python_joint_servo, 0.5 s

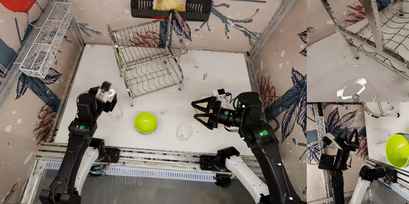R joints 20 36 50 -43 -48 68, 140 -123 305, 29 90 -31, -10 -30 -95, 90. L joints -5 27 25 -20 4 21, 255 274 203, 92 -13 -38, -26 -91 -32, 79. Camera -176 32 951, 47 2 -88, 7 -100 1
right.servo_j([0.353, 0.623, 0.872, -0.742, -0.842, 1.180])
right.gripper.move(0.090)
left.servo_j([-0.085, 0.465, 0.438, -0.344, 0.062, 0.366])
left.gripper.move(0.079)

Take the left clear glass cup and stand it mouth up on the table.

left.servo_j([0.293, 0.721, 0.570, -0.507, 0.294, 0.360])
left.gripper.move(0.038)
